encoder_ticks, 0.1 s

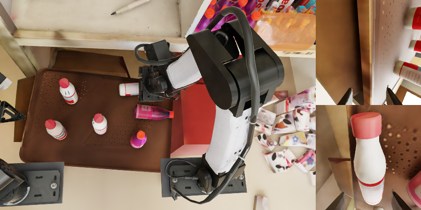R joints 22 118 38 9 -9 111, 292 -82 389, 23 28 -93, -97 -1 -25, 58. L joints 41 148 65 -47 32 61, 202 290 348, -7 -76 -65, -10 -64 76, 41. Camera -4 12 1184, 28 -17 -95, -5 -99 16
2298,3395,2482,2148,1944,3309,58,2516,3737,2783,1515,2415,2739,41

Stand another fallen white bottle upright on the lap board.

2284,3463,2486,2206,1932,3254,59,2516,3737,2783,1515,2415,2739,42
